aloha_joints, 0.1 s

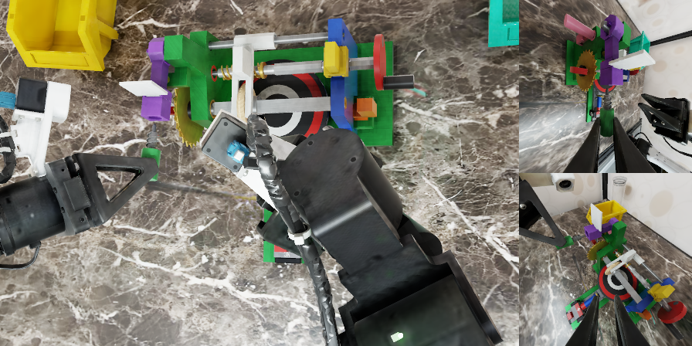R joints 30 89 62 -11 -21 -16, 351 -30 177, 46 68 -58, 83 -56 0, 22. L joints -20 84 63 -30 29 -42, 336 106 177, 38 -63 -68, 7 -71 70, 17. Camera 299 -189 692, 7 32 -95, 3 -95 -32
[-0.345, 1.463, 1.101, -0.527, 0.502, -0.741, 0.18, 0.526, 1.549, 1.083, -0.197, -0.362, -0.272, 0.23]

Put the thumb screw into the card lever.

[-0.349, 1.484, 1.121, -0.498, 0.490, -0.758, 0.00, 0.526, 1.549, 1.083, -0.197, -0.362, -0.272, 0.24]
